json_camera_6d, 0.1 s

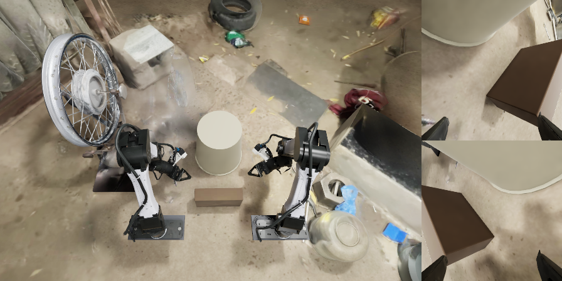R 221 150 1110, -70 36 62, 59 -20 78, 92. L -136 169 1108, 71 36 60, 57 20 -80, 92. Camera 1213, -1 -47 -88
{"right": {"position": [0.221, 0.150, 1.110], "rotation": [-0.402, -0.913, 0.071, 0.594, -0.201, 0.779], "gripper": 0.092}, "left": {"position": [-0.136, 0.169, 1.108], "rotation": [0.408, -0.910, 0.069, 0.573, 0.197, -0.795], "gripper": 0.092}}

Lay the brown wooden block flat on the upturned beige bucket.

{"right": {"position": [0.220, 0.186, 1.098], "rotation": [-0.645, -0.736, -0.205, 0.414, -0.562, 0.715], "gripper": 0.092}, "left": {"position": [-0.138, 0.195, 1.101], "rotation": [0.632, -0.746, -0.210, 0.416, 0.556, -0.719], "gripper": 0.092}}
